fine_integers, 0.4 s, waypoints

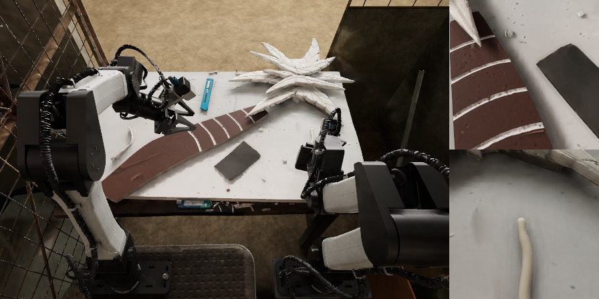R 325 -250 46, 86 -17 -49, -23 -97 -5, 28. L 364 87 116, 11 -82 -56, -99 -14 2, 46. Camera -117 -8 705, 55 1 -84, 0 -100 -1
32529,-25029,4613,26292,-3426,15539,2807,36437,8730,11566,17711,-15174,9202,4584

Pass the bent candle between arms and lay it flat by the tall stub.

32536,-25028,4624,26288,-3426,15547,2800,36634,8523,12589,17152,-14952,9503,4568
